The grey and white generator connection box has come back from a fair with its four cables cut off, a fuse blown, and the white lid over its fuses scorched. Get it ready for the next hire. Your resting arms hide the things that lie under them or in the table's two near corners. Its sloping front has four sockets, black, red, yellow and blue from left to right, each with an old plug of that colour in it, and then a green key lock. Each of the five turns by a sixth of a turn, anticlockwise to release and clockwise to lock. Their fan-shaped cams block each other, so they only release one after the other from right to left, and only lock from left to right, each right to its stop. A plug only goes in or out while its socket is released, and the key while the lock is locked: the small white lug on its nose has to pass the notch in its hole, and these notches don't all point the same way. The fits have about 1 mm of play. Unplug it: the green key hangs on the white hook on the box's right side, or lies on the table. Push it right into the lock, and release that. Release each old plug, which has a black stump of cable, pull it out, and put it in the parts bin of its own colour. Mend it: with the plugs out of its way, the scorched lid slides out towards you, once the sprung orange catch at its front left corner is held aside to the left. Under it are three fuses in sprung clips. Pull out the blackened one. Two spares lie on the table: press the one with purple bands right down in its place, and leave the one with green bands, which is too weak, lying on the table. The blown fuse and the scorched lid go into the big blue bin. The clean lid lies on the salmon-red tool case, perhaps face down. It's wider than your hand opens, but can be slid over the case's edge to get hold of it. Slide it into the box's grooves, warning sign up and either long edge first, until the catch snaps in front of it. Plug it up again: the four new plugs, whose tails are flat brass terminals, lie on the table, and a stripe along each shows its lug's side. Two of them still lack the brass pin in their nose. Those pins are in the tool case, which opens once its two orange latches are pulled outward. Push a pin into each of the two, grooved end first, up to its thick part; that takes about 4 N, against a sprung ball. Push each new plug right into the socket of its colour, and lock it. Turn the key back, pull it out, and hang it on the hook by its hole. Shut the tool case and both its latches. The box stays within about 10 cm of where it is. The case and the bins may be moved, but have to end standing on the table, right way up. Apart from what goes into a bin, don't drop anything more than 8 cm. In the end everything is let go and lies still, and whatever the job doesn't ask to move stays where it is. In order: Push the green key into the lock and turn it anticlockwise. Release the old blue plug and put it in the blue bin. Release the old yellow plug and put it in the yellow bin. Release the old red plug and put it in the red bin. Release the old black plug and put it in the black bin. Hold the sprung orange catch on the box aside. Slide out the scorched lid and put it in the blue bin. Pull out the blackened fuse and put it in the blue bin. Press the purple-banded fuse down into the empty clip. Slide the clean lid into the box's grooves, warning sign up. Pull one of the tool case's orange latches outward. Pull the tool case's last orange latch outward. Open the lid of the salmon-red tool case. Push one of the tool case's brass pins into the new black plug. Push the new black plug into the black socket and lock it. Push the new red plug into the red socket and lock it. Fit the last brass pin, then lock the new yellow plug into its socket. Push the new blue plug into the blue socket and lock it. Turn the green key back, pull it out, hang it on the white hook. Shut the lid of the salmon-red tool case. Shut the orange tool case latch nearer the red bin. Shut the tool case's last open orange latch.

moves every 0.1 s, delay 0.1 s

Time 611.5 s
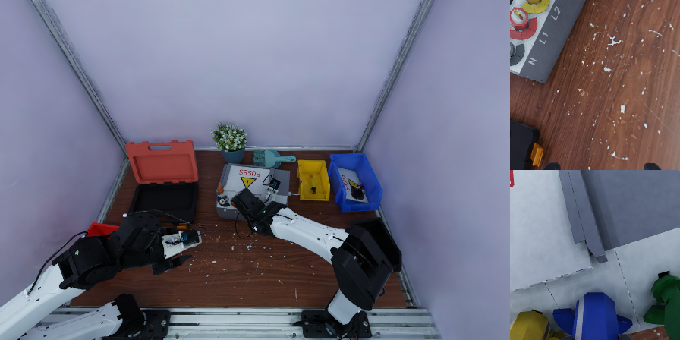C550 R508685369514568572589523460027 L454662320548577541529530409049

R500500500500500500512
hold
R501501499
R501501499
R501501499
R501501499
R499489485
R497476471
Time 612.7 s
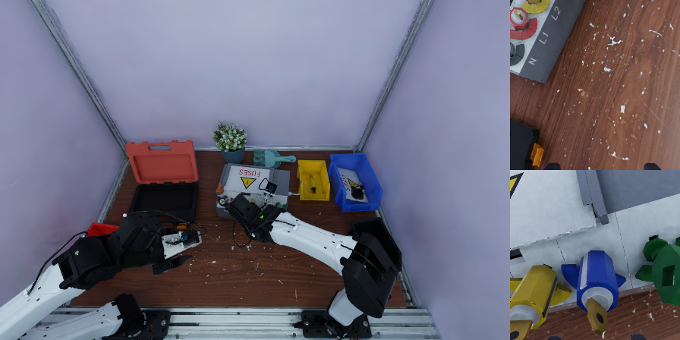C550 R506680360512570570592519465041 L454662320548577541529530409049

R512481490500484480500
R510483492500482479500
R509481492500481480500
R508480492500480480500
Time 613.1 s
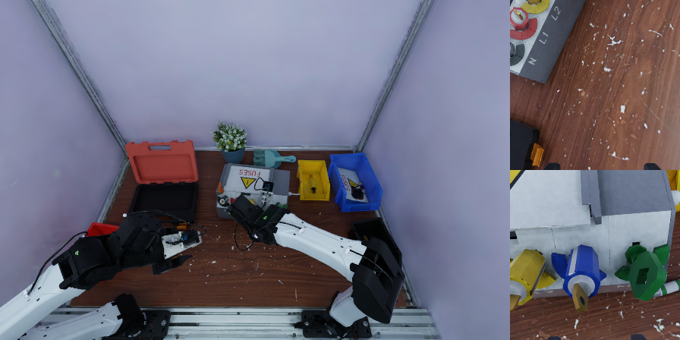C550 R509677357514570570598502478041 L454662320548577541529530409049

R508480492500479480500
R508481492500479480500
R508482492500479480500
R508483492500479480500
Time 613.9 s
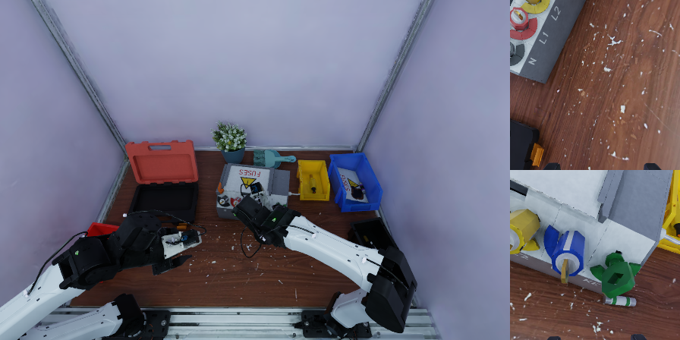C550 R513672354513570571593467516041 L454662320548577541529530409049

R511490494499480479500
R511492494499480479500
R511494496499479479500
R511496498499479479500
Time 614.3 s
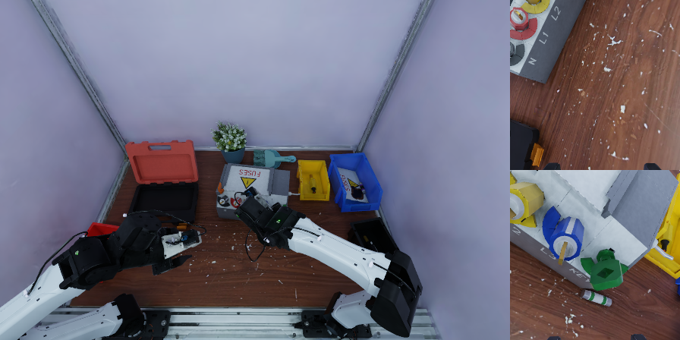C550 R515671352512570571580451534041 L454662320548577541529530409049

R510500504500484484500
R507503509500489490500
R503504511501492495500
R499502511502494498500
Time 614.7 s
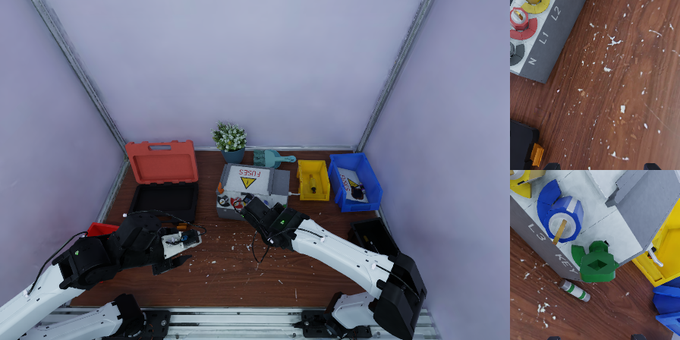C550 R518673353515570570566440546041 L454662320548577541529530409049

R497501509502495500500
R496501509502495500500
R497502508501496501500
R497503508501496500500
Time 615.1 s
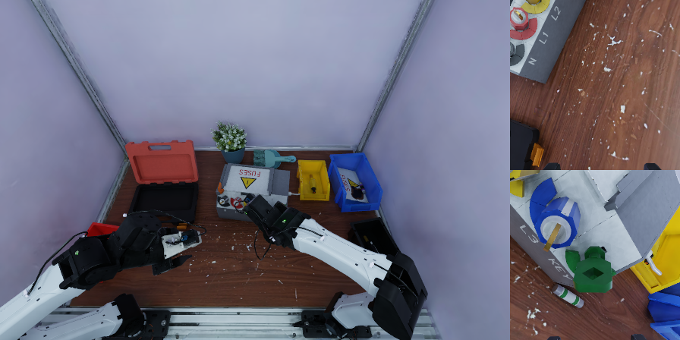C550 R519675356514569571562438548041 L454662320548577541529530409049

R497503508501497501500
R496501506501497501500
R495500504
R495499502
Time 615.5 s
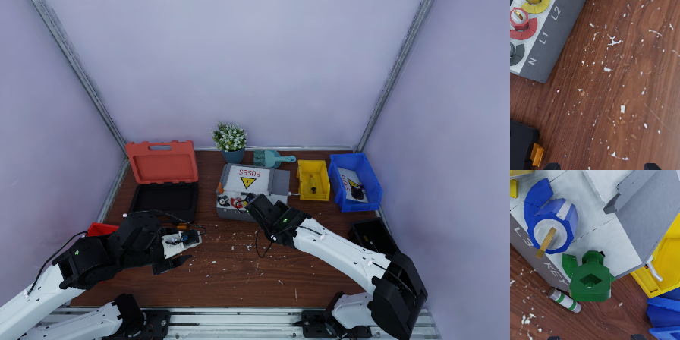C550 R520676358514569571561438548041 L454662320548577541529530409049

R496499501
R496499501
R496499500
R497499500
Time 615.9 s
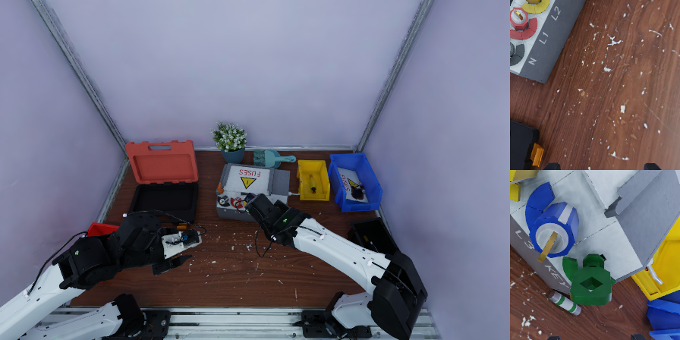C550 R519676358513569572561438549041 L454662320548577541529530409049

R498499500
hold
hold
hold
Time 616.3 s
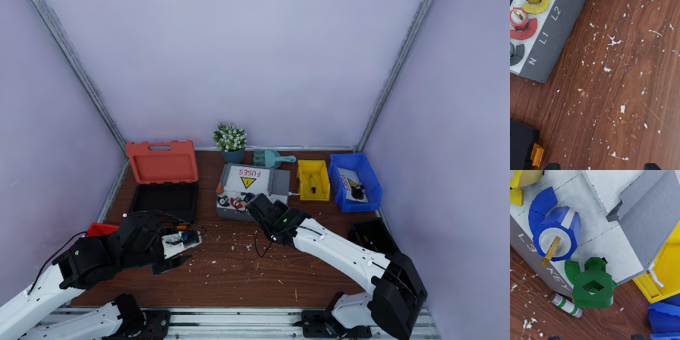C550 R519676358512569572561438549041 L454662320548577541529530409049

hold
R501507508
R502513515
R502513516
R500512516
R498510514
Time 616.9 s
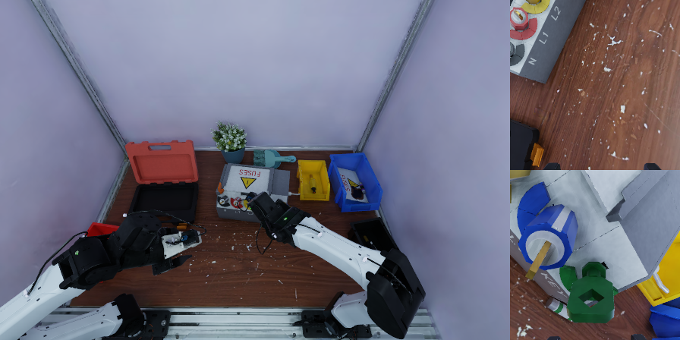C550 R520680361512569571561438549041 L454662320548577541529530409049

R498510514
R499510513
R498509511
R499505508
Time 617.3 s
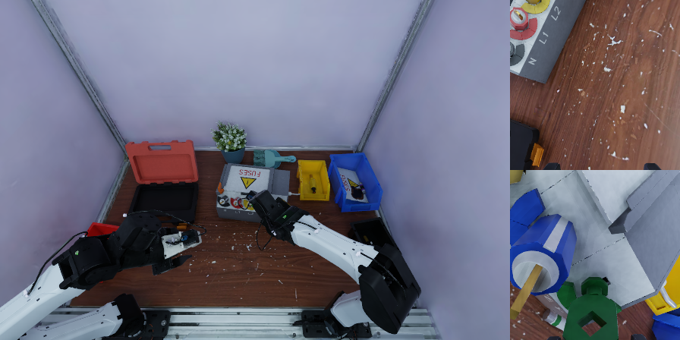C550 R520683365512569572561438549041 L454662320548577541529530409049

R499505508
R500506508
R500508509
R500509508
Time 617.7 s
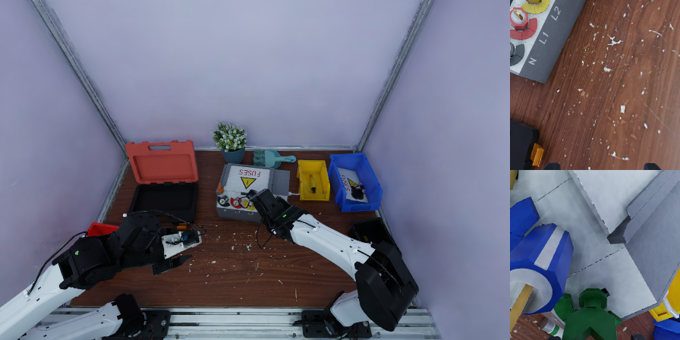C550 R520684367511569572561438549041 L454662320548577541529530409049

R500506506
R500503504
R500502503
R500501502
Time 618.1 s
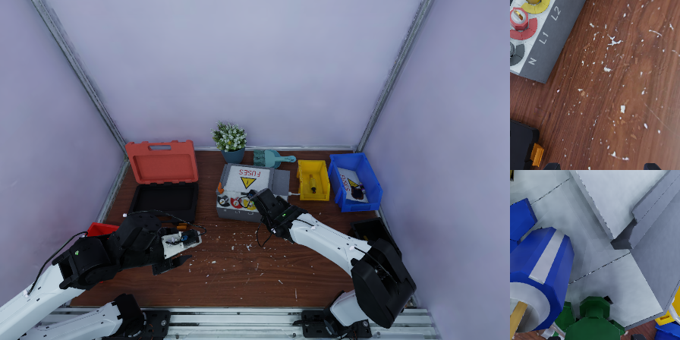C550 R520686368511569572561438550041 L454662320548577541529530409049

R500502502
R500502502
R501502502
R500501501500500500476
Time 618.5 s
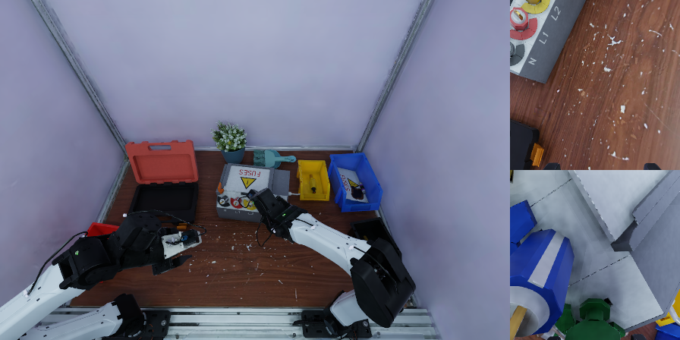C550 R520686368511569572561438550041 L454662320548577541529530409049

R500500501500499500476
R500500500500499500487
R500499500500499500489
R500500500500500500489
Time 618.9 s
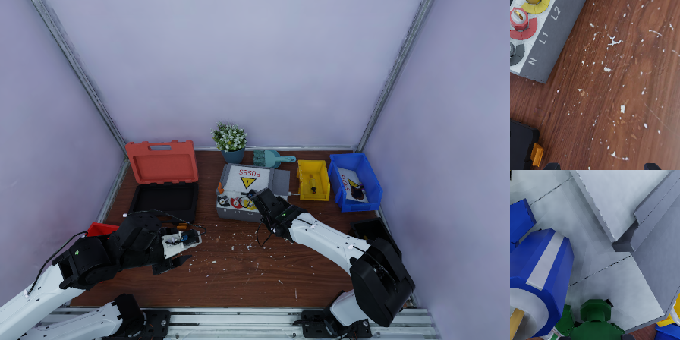C550 R520686368511569572561438550030 L454662320548577541529530409049

R500500500500500500489
R500500500502512513490
R500500500503524526490
R500500500505535537490
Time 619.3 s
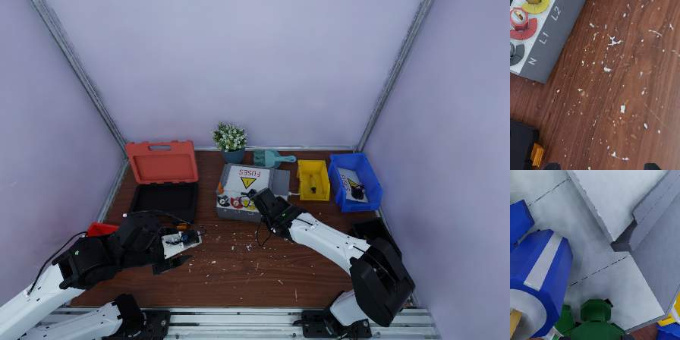C550 R520686368511569572565440547030 L454662320548577541529530409049

R500500500505541543490
R500500500506544546490
R500500500506545548490
R500499500505537538490
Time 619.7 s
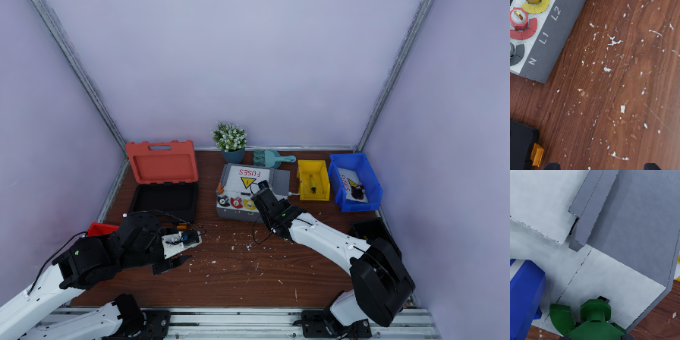C550 R521686368512569571593467515030 L454662320548577541529530409049

R500499500503527529490
R501499500502520520490
R501499500502516516490
R501499500502514514490
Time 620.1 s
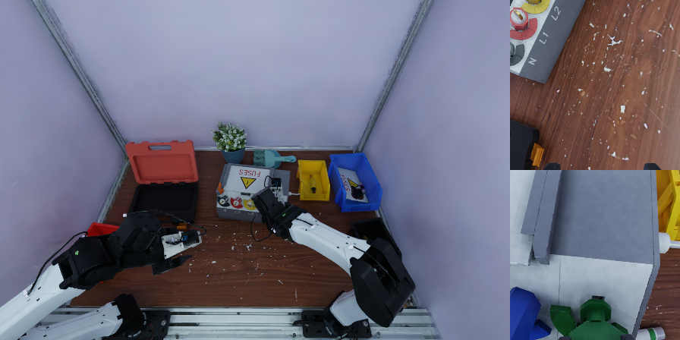C550 R521686368513569571599493489030 L454662320548577541529530409049

R501499500502513513490
R501499500501512512490
R501499500501512512490
R501499500502512512490
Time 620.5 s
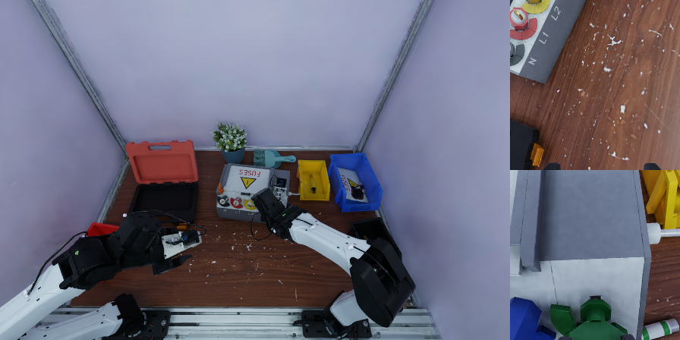C550 R521687368513569571598504478030 L454662320548577541529530409049

R501499500502512512490
R501499500501509509490
R500500500500500500490
hold
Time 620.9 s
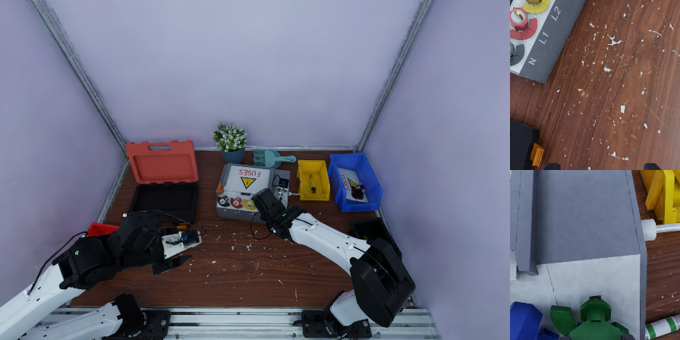C550 R521686368513569571596508475030 L454662320548577541529530409049

hold
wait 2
R500500500500498497490
R500500500499494494490
R500500500499494494490
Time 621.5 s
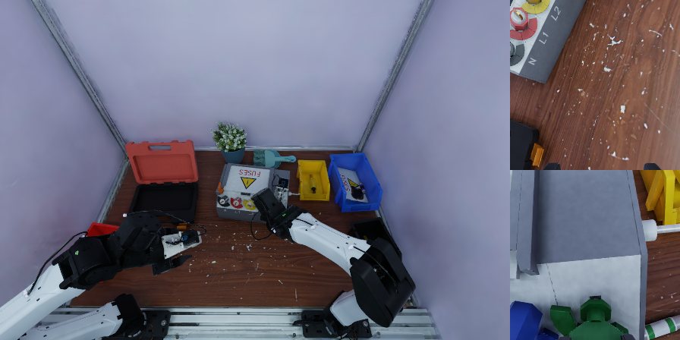C550 R521686368513569571597507476030 L454662320548577541529530409049

R500500500499495495490
R500498498500497497490
R499496496
R500496495
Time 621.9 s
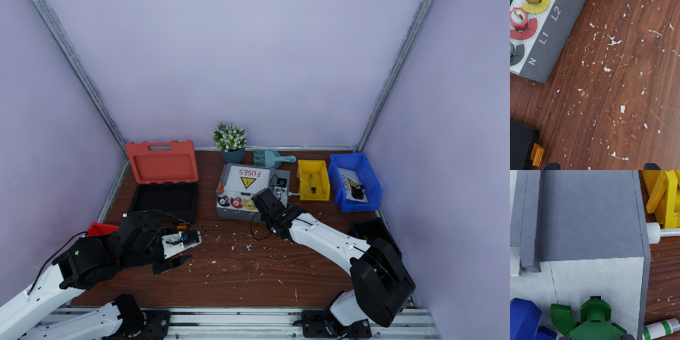C550 R521686368513569571598504479030 L454662320548577541529530409049

R500494493
R500492492
R501491492
R500492492
R500493493
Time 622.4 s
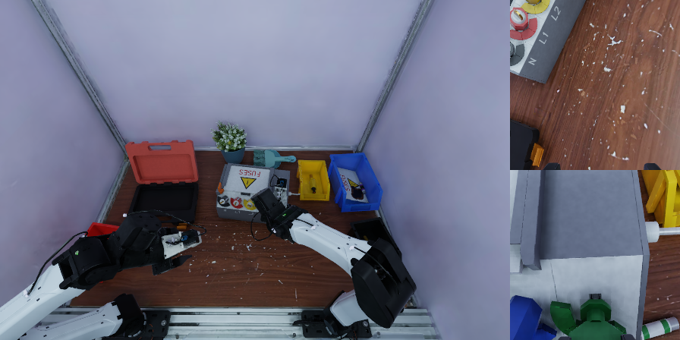C550 R521686367513569571598503479030 L454662320548577541529530409049

R501493494
R501493494
R501494494
R501494495
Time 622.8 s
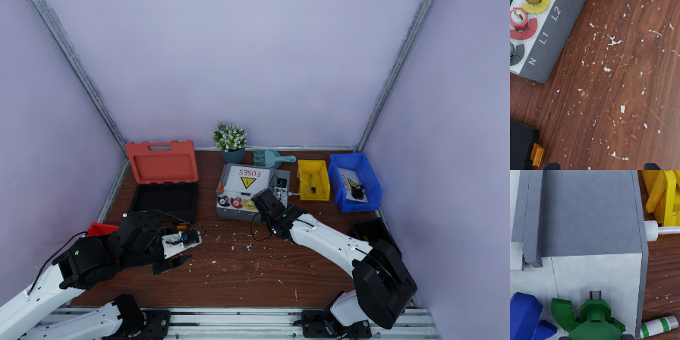C550 R521685367512569571598503480030 L454662320548577541529530409049

R501496498
R501498499
hold
hold
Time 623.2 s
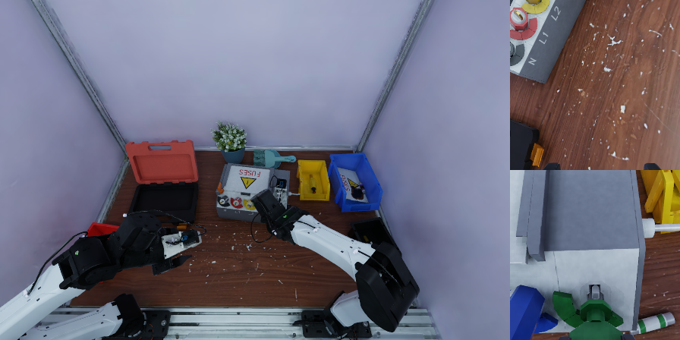C550 R520685366512569571598503480030 L454662320548577541529530409049

hold
hold
hold
hold
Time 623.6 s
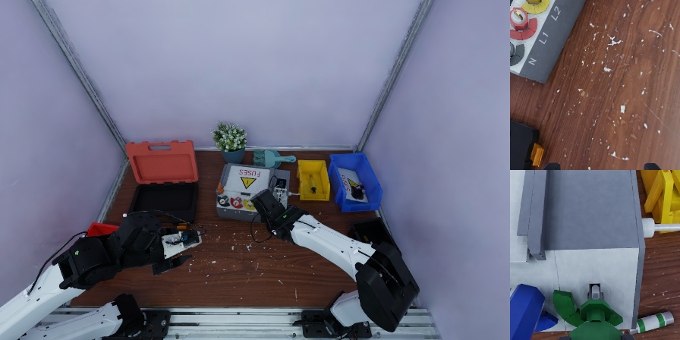C550 R520684365513569571598502480030 L454662320548577541529530409049

R501481487499501500490
R502463472499502501490
R511447465498504503490
R522441465498508505490
R531457477494515507490
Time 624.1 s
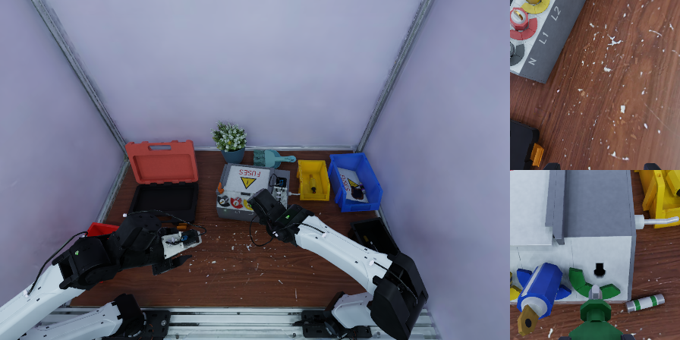C550 R519672358510570571598505481030 L454662320548577541529530409049

R532476485491520508490
R528495493488522509490
R522503498487522511490
R515508502487521513490
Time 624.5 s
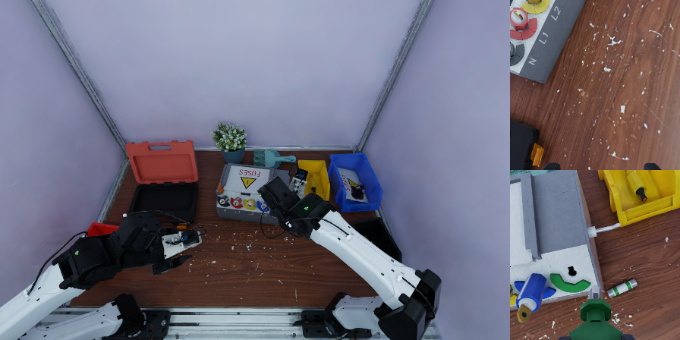C550 R528660354516574566592513463030 L454662320548577541529530409049

R511508505488521515490
R509509507488521516490
R508508509489521517490
R507509509489521516490
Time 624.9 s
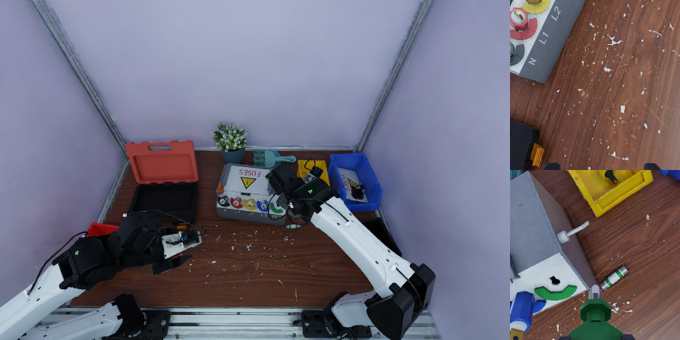C550 R534660356520582554579519441030 L454662320548577541529530409049

R506510509490522516490
R506511509490522516490
R506511509490522516490
R507510508491523515490
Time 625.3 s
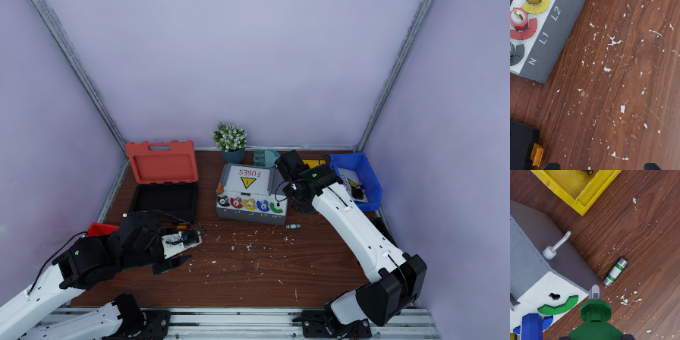C550 R538661359519589542560524423030 L454662320548577541529530409049

R507510508491523515490
R508511509491523514490
R509512509491524514490
R508514511491524514490
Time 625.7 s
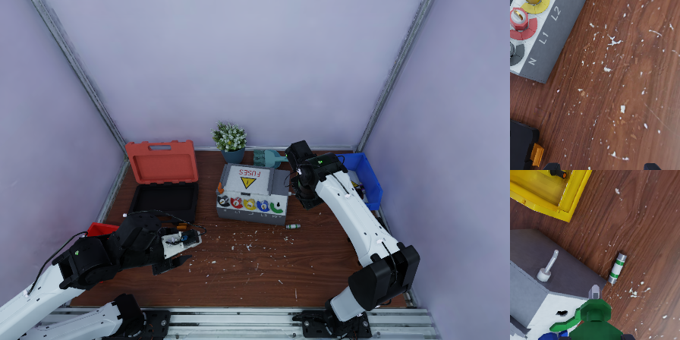C550 R542663361517593532536524410030 L454662320548577541529530409049

R507515511491523514490
R507518514491523515490
R507520516492524515490
R504527522492522514490
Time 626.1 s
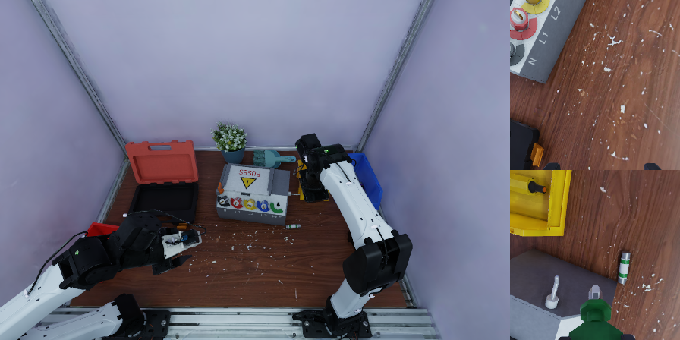C550 R546666365512597523510522403030 L454662320548577541529530409049

R501532526493519512490
R498531525495515510490
R496529524497511508490
R496525521499507507490
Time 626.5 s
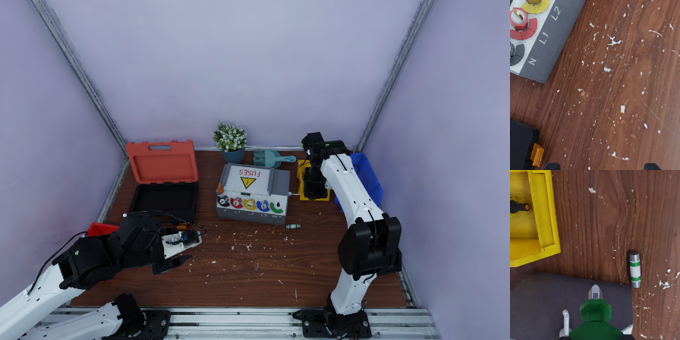C550 R548674371507599514490515402030 L454662320548577541529530409049

R496524519499505505490
R497524517499503504490
R497524513498503504490
R498522511498502503490
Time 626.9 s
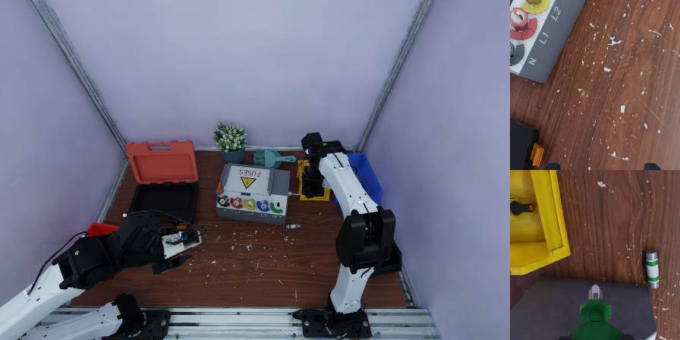C550 R548678375505599515485515402030 L454662320548577541529530409049

R499522508498502503490
R499522507497502503490
R500522507497502503490
R500522507497502503490
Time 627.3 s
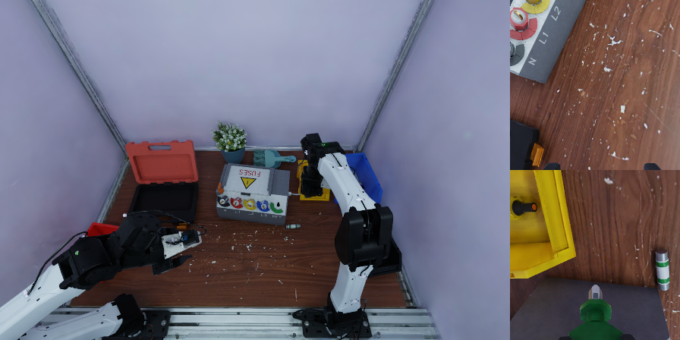C550 R547680378504599516483516403030 L454662320548577541529530409049

R500520506497501502490
R499518503497501502490
R499516502497501502490
R500515501497501502490
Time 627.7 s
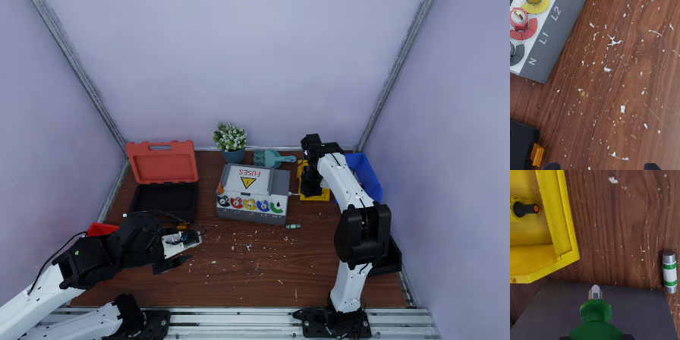C550 R547682379504599516482516403030 L454662320548577541529530409049

R500515501496500502490
R500515500496500502490
R500513500497500501490
R499508500
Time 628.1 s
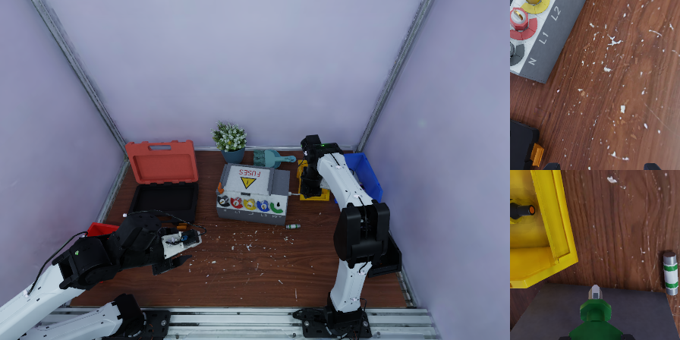C550 R548684379503599514481514403030 L454662320548577541529530409049

R499502501
hold
hold
hold
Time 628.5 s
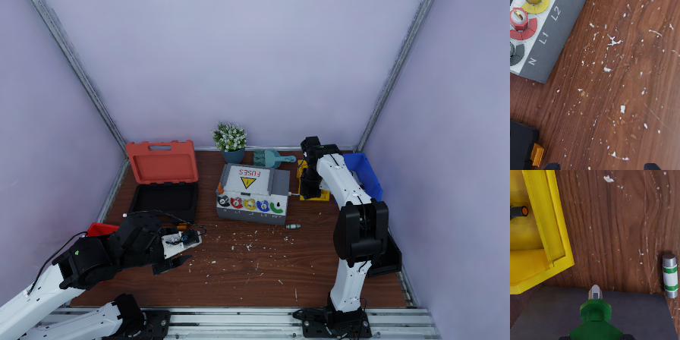C550 R547686379502599513481513403030 L454662320548577541529530409049

hold
R497501500500499501490
R495503500499499502490
R493504501
R492505501499498503490
R491505501500498503490
R493503501500498503490
